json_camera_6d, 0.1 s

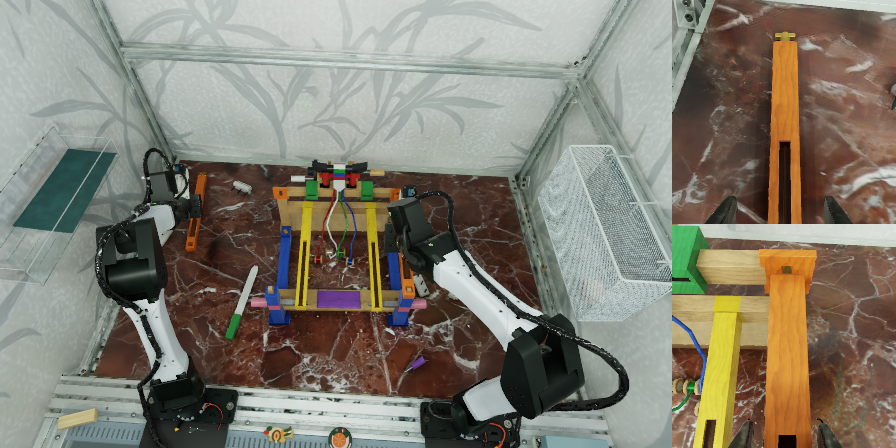R 157 15 940, 1 -19 98, 100 1 0, 35. L -423 -59 1148, -6 -17 98, 100 -6 5, 48. Camera 967, 0 -57 -82
{"right": {"position": [0.157, 0.015, 0.940], "rotation": [0.013, -0.981, -0.193, 1.000, 0.014, -0.003], "gripper": 0.035}, "left": {"position": [-0.423, -0.059, 1.148], "rotation": [-0.051, -0.984, -0.173, 0.997, -0.060, 0.049], "gripper": 0.048}}

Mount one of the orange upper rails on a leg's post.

{"right": {"position": [0.156, 0.019, 0.932], "rotation": [0.005, -0.985, -0.171, 1.000, 0.004, 0.005], "gripper": 0.035}, "left": {"position": [-0.423, -0.059, 1.148], "rotation": [-0.051, -0.983, -0.174, 0.997, -0.060, 0.049], "gripper": 0.048}}
